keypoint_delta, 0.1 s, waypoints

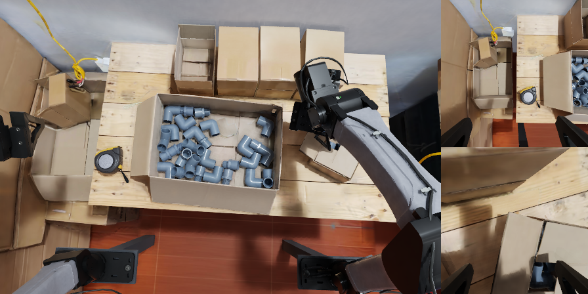R 257 685 211, 33 91 23, 92 -26 -29, 91. L -349 451 136, 1 86 50, 100 0 -3, 92. Camera 753, 0 98 21, 100 0 0

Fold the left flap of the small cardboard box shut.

R512518499516507489519484492 L500500500
